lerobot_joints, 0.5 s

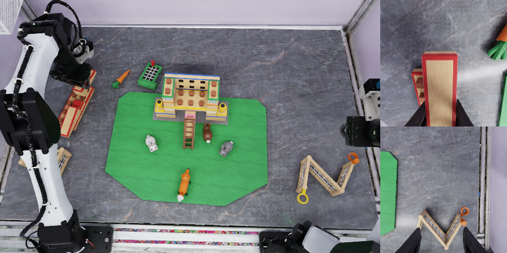R joints -28 75 73 -67 -11 -27, 267 -410 198, 41 0 -91, 0 -100 0, 52. L joints 5 137 126 -79 0 21, 463 348 63, 0 0 -100, -26 -96 0, 31. Camera -1 -28 863, 38 3 -93, 3 -100 -2
{"right_j1.pos": -28.5, "right_j2.pos": 74.9, "right_j3.pos": 73.4, "right_j4.pos": -66.9, "right_j5.pos": -11.0, "right_j6.pos": -27.4, "right_grip.pos": 57, "left_j1.pos": 4.8, "left_j2.pos": 137.0, "left_j3.pos": 126.2, "left_j4.pos": -78.6, "left_j5.pos": 0.2, "left_j6.pos": 21.1, "left_grip.pos": 34}

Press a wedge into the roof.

{"right_j1.pos": -28.5, "right_j2.pos": 74.9, "right_j3.pos": 73.4, "right_j4.pos": -66.9, "right_j5.pos": -11.0, "right_j6.pos": -27.4, "right_grip.pos": 58, "left_j1.pos": 5.0, "left_j2.pos": 136.5, "left_j3.pos": 125.4, "left_j4.pos": -78.6, "left_j5.pos": 0.0, "left_j6.pos": 21.3, "left_grip.pos": 0}
